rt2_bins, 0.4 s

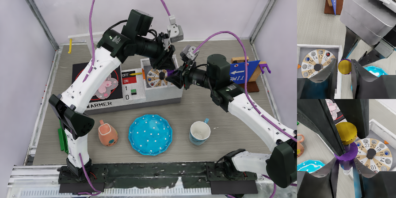R 308 -63 269, 51 84 -19, 85 -52 -4, 20. L 311 -64 340, 13 -85 -51, -99 -15 0, 22. Camera -193 7 938, 51 2 -86, -1 -100 -3

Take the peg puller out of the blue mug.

0 129 128 128 128 127 127 255 127 127 128 128 127 127 132
